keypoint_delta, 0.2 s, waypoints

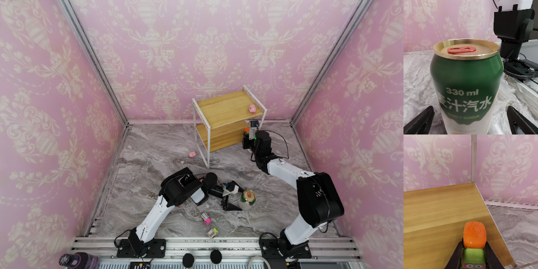R 237 719 591, -11 33 94, 99 -1 13, 27. L 185 864 294, 94 7 -34, -34 -1 -94, 89. Camera 906, -1 77 63, 100 1 0

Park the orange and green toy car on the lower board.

R497499503520499503466500497 L508502496501499499500504509
